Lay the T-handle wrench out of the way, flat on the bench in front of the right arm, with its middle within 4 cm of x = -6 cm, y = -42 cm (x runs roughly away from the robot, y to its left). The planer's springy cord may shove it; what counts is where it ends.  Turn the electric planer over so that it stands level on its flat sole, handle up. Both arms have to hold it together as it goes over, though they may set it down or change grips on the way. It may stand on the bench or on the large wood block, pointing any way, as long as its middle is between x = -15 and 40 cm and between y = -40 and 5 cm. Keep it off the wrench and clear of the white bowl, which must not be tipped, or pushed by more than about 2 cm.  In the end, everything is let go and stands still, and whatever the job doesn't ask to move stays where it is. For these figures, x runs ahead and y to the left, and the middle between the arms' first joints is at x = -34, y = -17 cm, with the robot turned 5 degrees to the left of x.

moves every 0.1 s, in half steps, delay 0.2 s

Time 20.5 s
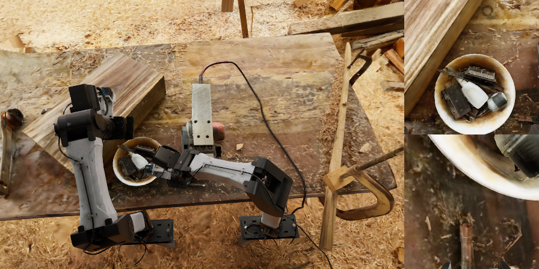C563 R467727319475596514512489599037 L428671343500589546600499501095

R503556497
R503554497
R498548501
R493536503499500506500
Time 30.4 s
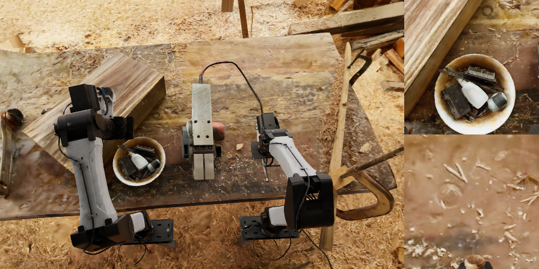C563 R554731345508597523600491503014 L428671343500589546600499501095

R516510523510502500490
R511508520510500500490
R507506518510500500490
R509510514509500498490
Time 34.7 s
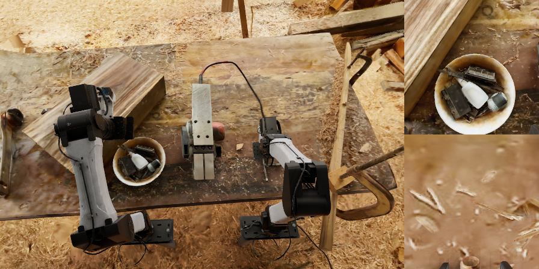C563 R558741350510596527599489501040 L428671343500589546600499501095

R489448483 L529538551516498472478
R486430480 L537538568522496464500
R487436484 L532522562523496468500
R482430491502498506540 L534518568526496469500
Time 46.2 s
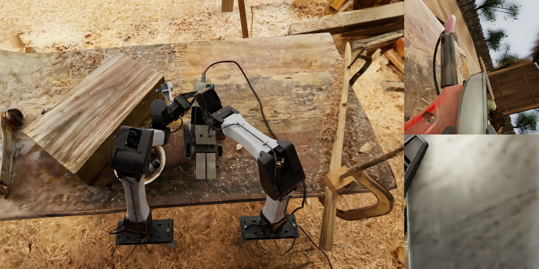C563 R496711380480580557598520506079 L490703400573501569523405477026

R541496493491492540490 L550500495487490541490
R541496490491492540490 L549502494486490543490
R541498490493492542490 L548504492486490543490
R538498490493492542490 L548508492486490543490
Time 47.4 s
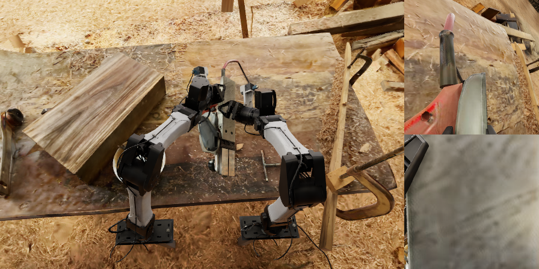C563 R517706381434553553569571514079 L515695401556538574572434480026

R524504488496494542490 L531522493494488543490
R522504490494494541490 L528524493494488543490
R512502493494496531490 L509524495495488532490
R507502492494496528490 L505524496495488529490
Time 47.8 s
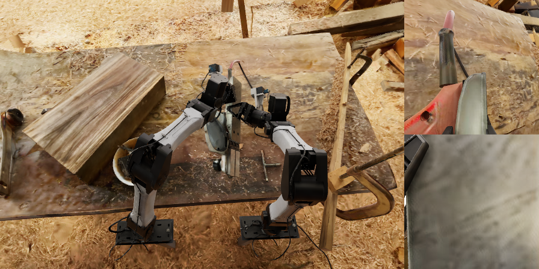C563 R525706381423537552552584517079 L525695400545549575585451481026

R507502492493496526490 L502524496497488528490
R509504495491498528490 L504526499495488529490
R502502496492498522490 L494524499496488524490
R501500494491498520490 L493522498498490523490
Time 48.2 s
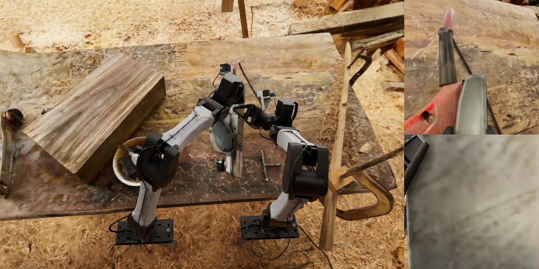C563 R528707380419527552542589520079 L530695399539553576590460481026

R502500493492496519490 L495522497498490523490
R504502492492496522490 L499522496499492524490
R505502491492496522490 L502522493500492526490
R501500489494496521490 L502520493500494523490
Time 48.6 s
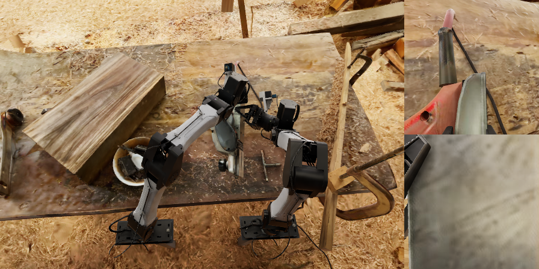C563 R530708381417521552535591520079 L531696400533556576593466484026

R501502489491496518490 L499522493499494521490
R498500491491496515490 L493522495498494517490
R497500493490496510490 L489522496497494515490
R494500492491496508490 L487522497497496513490
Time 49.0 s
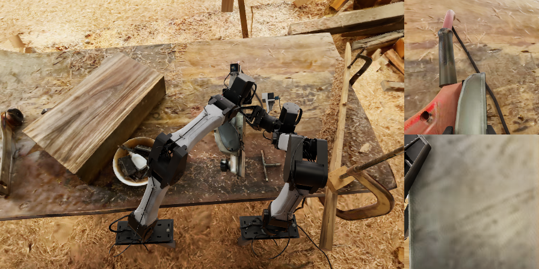C563 R532708381415514552528594521079 L534696400528557578595474485026

R494500492491498508490 L486522496496496511490
R494500492491498508490 L486522496496496511490
R494500492491498508490 L486522496496496511490
R494500492489498506490 L486522496496496511490
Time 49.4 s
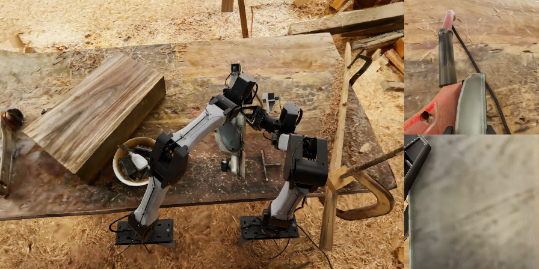C563 R532708381415513551527594522079 L534697400527557578596475485026

R494500492489496506490 L486522496496496511490
R494500492489496506490 L486522496496496511490
R494500492489496506490 L486522496496496511490
R494500492489496506490 L486522496496496511490
R494500492489496506490 L486522496496496511490
R494500492489498506490 L486522496496496511490
R495500494491498505490 L487520497496496508526
R495500494493498503490 L490516498496498508526
R496500495495498504490 L494508499498498504522
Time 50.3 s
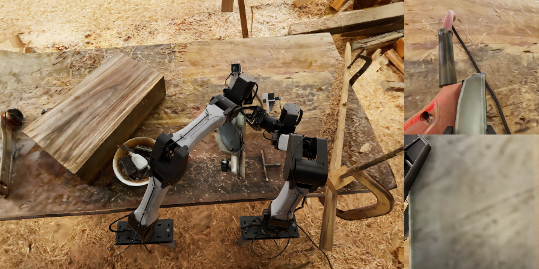C563 R532708381415512551527594522079 L534697400526557578596475486027

R496498495 L508486507504504492500
R496498495498496501490 L513476507504506486500
R496498495 L515470506506506485500
R496498495 L512464496506506485500
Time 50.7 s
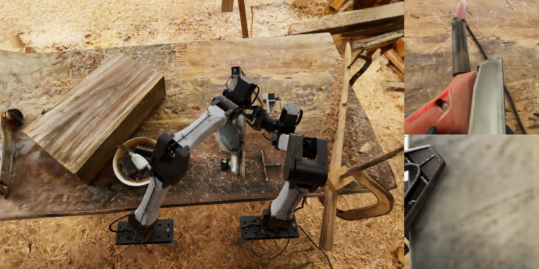C563 R532709381416513552527594520079 L532700398520560577598481489050

R496496495 L508456488506506485500
R496496495 L494444474506508482500
R496496495 L480430462505510478500
R496496495 L457424466504516473520
L438424478504522466520
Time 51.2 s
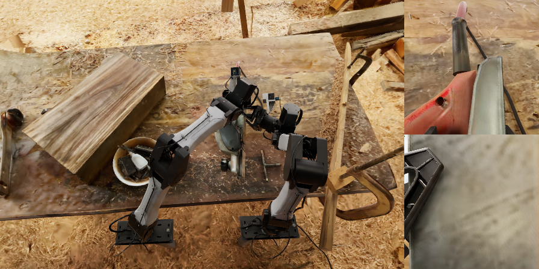C563 R532709381415513552527594521079 L531699397521559578597480489050

R497498497 L427424502509524457511
R499498496 L420426521512524452500
L410430529513518459500
R502498496 L432428524518524452500
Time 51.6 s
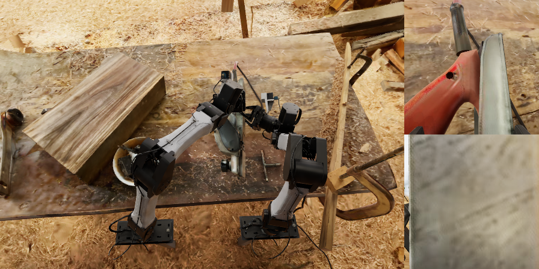C563 R531708381415513551527594521079 L523698391533560573594471482070

R501498494 L458428508523534448500
R499498496 L477430498524536450500
R499498496 L475432497525538449500
R501498494 L466434499528536446500
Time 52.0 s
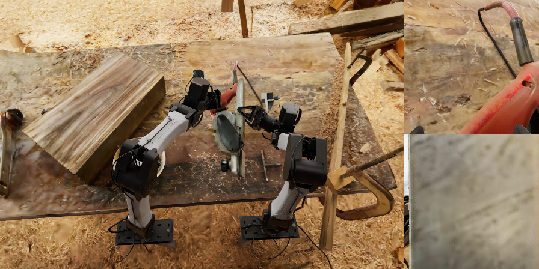C563 R531708381415513551527594521079 L504701395540558571590459483070

R501498494 L475432495528534452500
R499498496 L479442486529536450500
R501498494 L485444481531538446500
R501498494 L494446479531536452500
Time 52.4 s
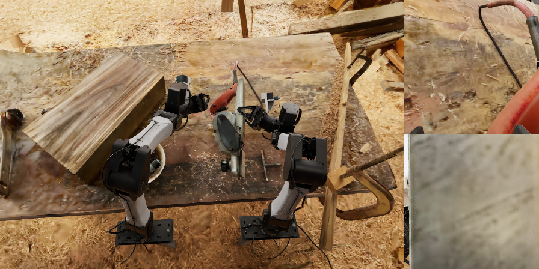C563 R531708381415513551527594521079 L494706396553551568581445478070

R499498496 L501454476531536452500
R499498496 L514462473529538450500
R499498496 L532482464525540451500
R499498496 L540484460522538454500
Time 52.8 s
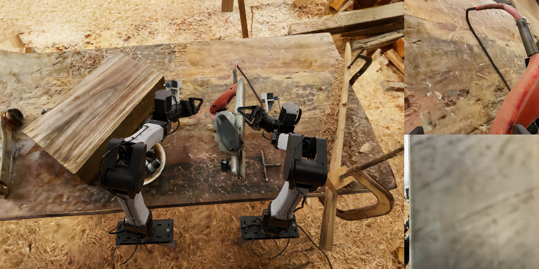C563 R531708381415513551527594521079 L489709394564539566570435471070

R501498494 L544466462526536459500
R499498496 L536442471528530467500
R499498496 L533436474527528470500
R499498496 L531440472525524474500
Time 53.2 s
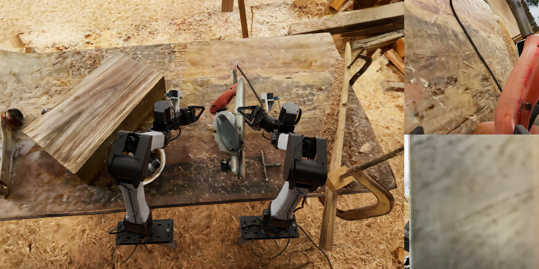C563 R531708381415513551527594521079 L492717390577526559553423465070

R499498496 L532454469521524478500
R499498496 L529464466518524481500
R499498496 L526462469518522481500
R500498497 L520460471517520483500
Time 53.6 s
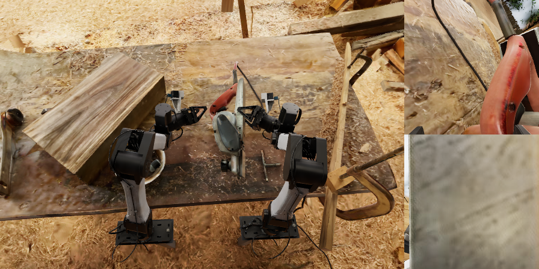C563 R531708381415513551527594521079 L496716390581517556545421459070

R500498497 L522462470516520485500
R499498496 L525462470516522485500
R499498496 L520462471517520486500
R500498497 L516464472516518487500
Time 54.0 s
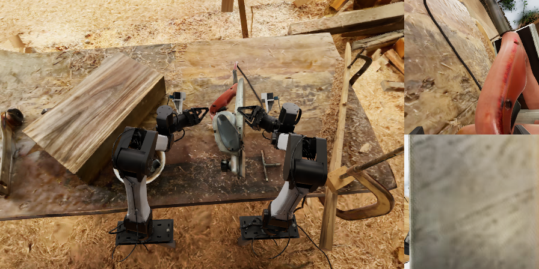C563 R531708381415513551527594521079 L497716389582514555541419458070

R499498496 L511460476515518490500
R499498496 L508460475517516492500
R500498497 L508462475515516493500
R500498497 L508462475515516493500
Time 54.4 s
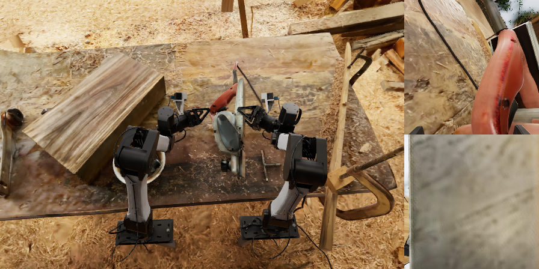C563 R531708381415513551527594521079 L499716388584512553539418457070

R500498497 L508462475515516493500
R499498496 L508462475515516493500
R499498496 L508462475515516493500
R499498496 L508462475517516492500
R499498496 L508462478515514493500
R500498497 L506464485513512494500
R499498496 L504468486511510494500
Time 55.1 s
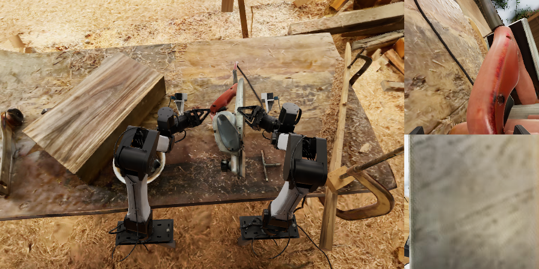C563 R531708381415513551527594521079 L499716387585510552537419455070

R499498496 L504470489511508494500
R499498496 L502470490511508494500
R499498496 L502472490512508496500
R500498497 L502474490510508497500
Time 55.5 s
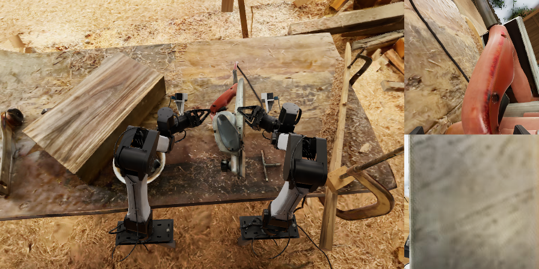C563 R531708381415513551527594521079 L500715387586509551536419454070

L502474490510508497500
L502474490510508497500
R499498496 L502474490510508497500
R499498496 L502474490510508497500
L502474490510508497500
L501476492510506497500
L501478494507504497500
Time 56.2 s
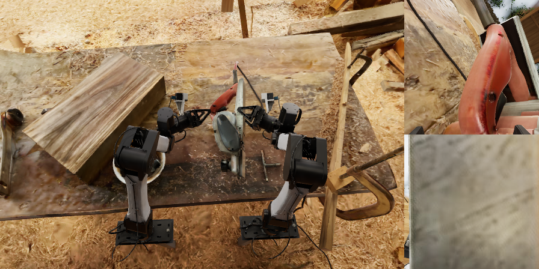C563 R531709381415513551527594521079 L500715386587508549535419453070

R499498496 L500482497506502498500
R499498496 L500486497
R497498497 L500488497
R497498497 L500488500
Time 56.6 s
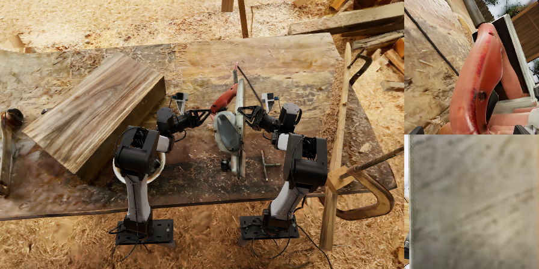C563 R531709381415513551527594520079 L501713385588506547533420450070

R497498497 L499488498
R497498497 L499490498
R497498497 L499490498
R497498497 L499490498
R497498497 L499490498
R497498497 L499490498
R497498497 L500490500
R497498497 L498490501
R497498497 L498490501
R497498497 L498492501
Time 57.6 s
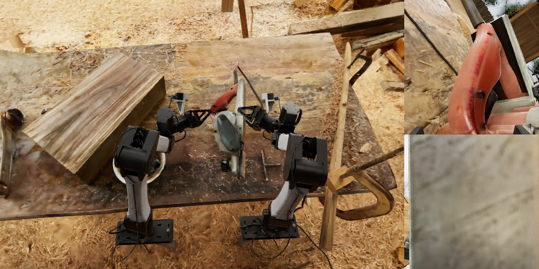C563 R532709381415513551527594520079 L501713385588506547532420450070

L500492500
R499498498 L500492500
L500492500
L500494500
hold
R497498500
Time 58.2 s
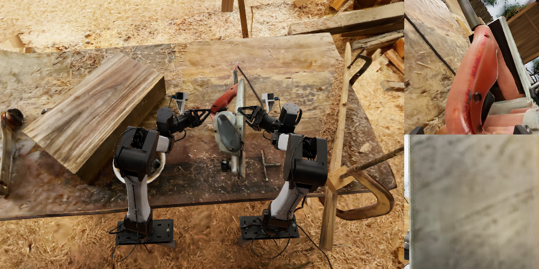C563 R532709381415513551527594520079 L501712385588505547532420449070

R499498498
hold
L505504503
L509506505497498500500
L520508512496496498500
L527512517495494497500
L532514520495492497500
L522514524496492498500
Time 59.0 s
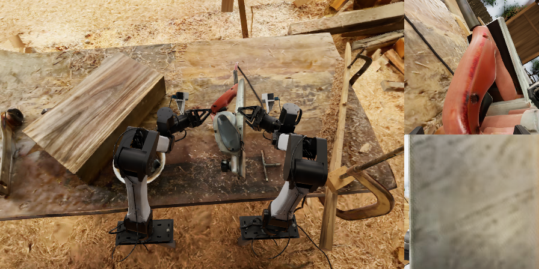C563 R532709380415513551527594520079 L502711385588505547531420450070

L514520527496492501500
L511522527496494501500
L514524527496494501500
L519528523494496502500
